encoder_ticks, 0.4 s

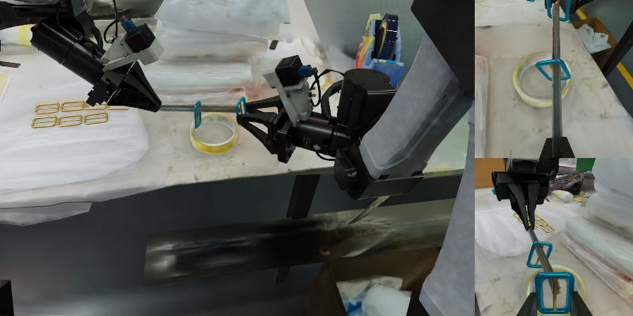R joints 9 112 30 70 -52 -13, 359 -39 93, 47 87 -14, 88 -47 4, 28. L joints 3 131 102 -77 51 110, 393 119 81, -14 -79 -60, -99 17 1, 7. Camera -74 -12 484, 66 -2 -75, 0 -100 3
2154,3324,2386,2839,1459,1902,28,2078,3543,3206,1176,2627,3300,7

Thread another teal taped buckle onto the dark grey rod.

2148,3338,2440,2776,1430,1883,0,2078,3543,3206,1172,2628,3300,0
